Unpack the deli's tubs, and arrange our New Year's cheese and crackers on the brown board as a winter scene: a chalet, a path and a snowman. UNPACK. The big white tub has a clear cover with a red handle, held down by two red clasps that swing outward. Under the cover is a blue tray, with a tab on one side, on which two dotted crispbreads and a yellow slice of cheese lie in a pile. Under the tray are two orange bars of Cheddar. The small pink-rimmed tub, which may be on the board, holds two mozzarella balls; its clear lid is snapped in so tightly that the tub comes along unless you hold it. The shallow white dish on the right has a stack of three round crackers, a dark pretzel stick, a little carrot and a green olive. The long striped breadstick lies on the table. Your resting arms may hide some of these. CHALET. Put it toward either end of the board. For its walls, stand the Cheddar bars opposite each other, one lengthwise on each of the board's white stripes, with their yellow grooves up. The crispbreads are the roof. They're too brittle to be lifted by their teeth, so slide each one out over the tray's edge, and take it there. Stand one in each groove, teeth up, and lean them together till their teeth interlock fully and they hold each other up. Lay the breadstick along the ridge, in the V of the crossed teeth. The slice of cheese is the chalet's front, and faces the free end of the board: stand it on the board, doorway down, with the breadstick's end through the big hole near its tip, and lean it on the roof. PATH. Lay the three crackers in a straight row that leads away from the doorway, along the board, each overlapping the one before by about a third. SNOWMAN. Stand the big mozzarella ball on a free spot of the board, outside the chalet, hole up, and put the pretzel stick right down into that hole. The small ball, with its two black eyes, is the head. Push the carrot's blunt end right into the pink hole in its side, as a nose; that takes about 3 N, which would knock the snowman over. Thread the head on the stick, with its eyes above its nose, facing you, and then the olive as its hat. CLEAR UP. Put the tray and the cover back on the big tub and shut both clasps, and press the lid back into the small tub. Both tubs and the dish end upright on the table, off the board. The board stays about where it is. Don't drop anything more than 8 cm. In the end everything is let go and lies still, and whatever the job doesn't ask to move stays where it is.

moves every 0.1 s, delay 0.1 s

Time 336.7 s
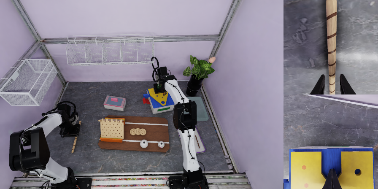C551 R531702422488588545597501523000 L396720343495600505600505503025

R500502498500499501500 L500507502
R500502498 L500504502
R500502497 L500501503
R500502496 L500499502
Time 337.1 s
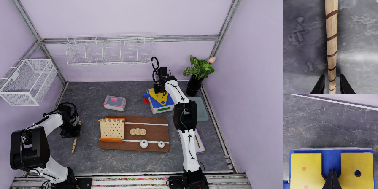C551 R531702423488588547597501523000 L396722343495600505600504503025

R499502496
R499502496
R499502496
R500502495
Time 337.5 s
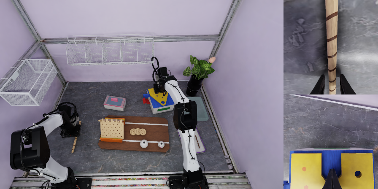C551 R531702423488587547597502523000 L396722343495600506600505503025

R500502495
R501502492 L500499501500500500475
R502503488 L500499501500500500475
R502503484 L500499501500500500490
R503503480497499499500 L500499501500500500490
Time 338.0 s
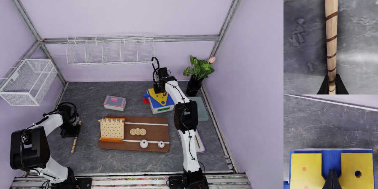C551 R531702423487586549597502523000 L396722343495600506600505503011

R504503475495499499500 L500499501500500500490
R505503472494499499500
R506503472494500499500 L501484501
R506504472493500499500 L502469501
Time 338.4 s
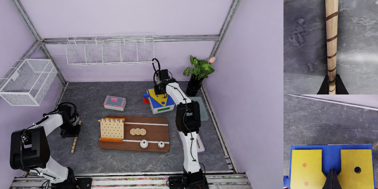C551 R531702420487585551597502523000 L396722343495600505600505503011

R505504475493499499500 L502466502
R505505474493499499500 L507459503
R505505472493499499500 L511457501500501500490
R505505474493499499500 L510466499
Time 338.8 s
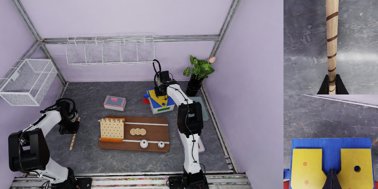C551 R532702417487585551597502523000 L397713345495600506600505502011

R504505478492499498500 L513465499500504500490
R503506482492499498500 L518464496499508500490
R503506483492500498500 L515469496500507500490
R503506483492500499500 L518465497501512500490
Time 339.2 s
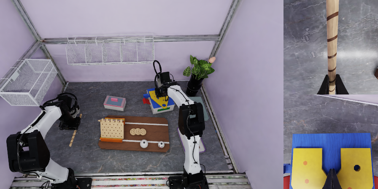C551 R532701415486585551597501523000 L401704347495600505600505497011

R503506483492500499500 L520464495501517500490
R503505483493500499500 L517469496501515500490
R502505484493500499500 L521466497502519500490
R502505487494500499500 L523464495501521500490
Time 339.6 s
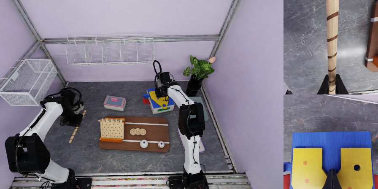C551 R533701414487586550597502523000 L407695348496600507598505482011

R501505491495500499500 L518470496501517500490
R501505494497500499500 L521471496501519500490
R501505495 L522473494500521500490
R501505496 L526470496501524500490
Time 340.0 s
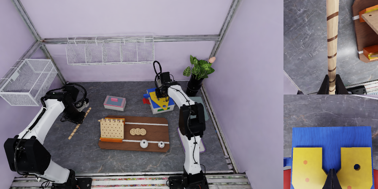C551 R533701412487587548597502523000 L413687348496600509593507465011

R501505497 L530470498501527500490
R501505497 L529476497500527500490
R501505497 L529480496499527500490
R501505497 L529482496499527500490
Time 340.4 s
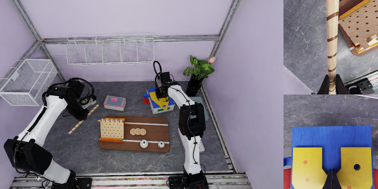C551 R533701412487587548597502523000 L422677350498599513581509442011

R501505497 L529482497500528500490
R501505497 L530483498500528500490
R501505497 L530484498500528499490
R502505497 L530486498500528499490
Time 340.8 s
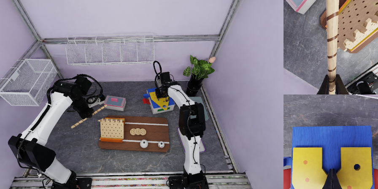C551 R533701412487587548597502523000 L431672351501599515562512422011

R502505497 L530488497501528499490
R501505497 L531491497501528499490
R501505497 L531493498500528499490
R501505497 L531496499500528499490
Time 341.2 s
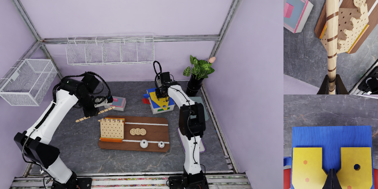C551 R533701412487587548597502523000 L440668351504599517538514408011

R501505497 L531499500500528499490
R501505497 L530504498499527500490
R501505498 L530506499499526499490
R502505498 L524512499497521500490
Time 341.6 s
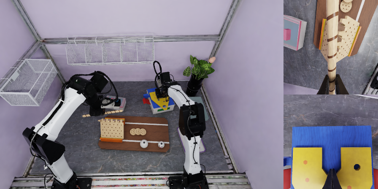C551 R533701412487587548597502523000 L450669352506599515512515402011

R501505498 L518515499496516500490
R501505497 L514515500497512499490
R501505497 L511514500497508498490
R501505498 L508513498496505499490
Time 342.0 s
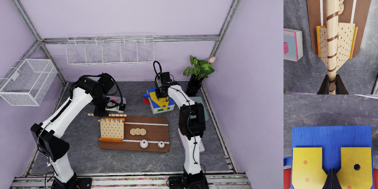C551 R533701412487587548597502523000 L454673352506599512496512401011

R501505498 L507513498495503499490
R501505497 L507514498495502499490
R501505497 L506514497495502499490
R501505498 L506514496495501499490
